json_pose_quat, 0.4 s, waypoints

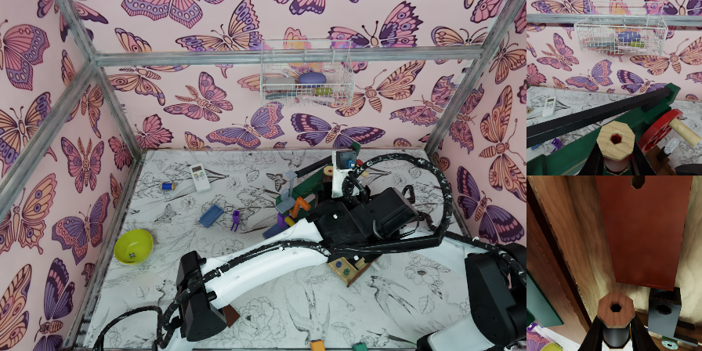R 305 -171 48, 27 31 -91, -79 -47 -40, 24. L 310 -68 361, 96 12 -25, 12 -99 0, 23. Camera -108 70 880, 64 1 -77, 0 -100 -2
{"right": {"position": [0.305, -0.171, 0.048], "rotation": [0.208, -0.855, 0.474, -0.046], "gripper": 0.024}, "left": {"position": [0.310, -0.068, 0.361], "rotation": [0.035, -0.789, -0.050, -0.611], "gripper": 0.023}}

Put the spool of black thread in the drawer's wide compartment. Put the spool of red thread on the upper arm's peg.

{"right": {"position": [0.313, -0.169, 0.036], "rotation": [0.217, -0.855, 0.467, -0.058], "gripper": 0.012}, "left": {"position": [0.308, -0.068, 0.357], "rotation": [0.042, -0.784, -0.042, -0.617], "gripper": 0.012}}
